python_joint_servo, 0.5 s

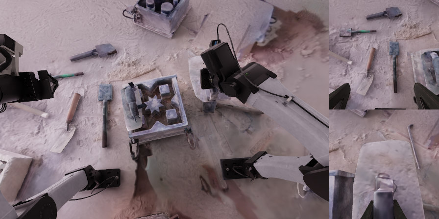R joints 32 87 73 -47 19 24, 344 -161 211, 55 -4 -83, 3 -100 6, 26. L joints 14 78 101 -84 6 10, 278 360 348, 49 1 -87, 3 -100 1, 92. Camera 60 26 773, 28 -2 -96, -7 -100 0
right.servo_j([0.557, 1.520, 1.271, -0.823, 0.328, 0.426])
right.gripper.move(0.026)
left.servo_j([0.242, 1.353, 1.754, -1.466, 0.112, 0.181])
left.gripper.move(0.092)

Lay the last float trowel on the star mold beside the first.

right.servo_j([0.796, 1.514, 1.361, -0.877, 0.471, 0.618])
right.gripper.move(0.000)
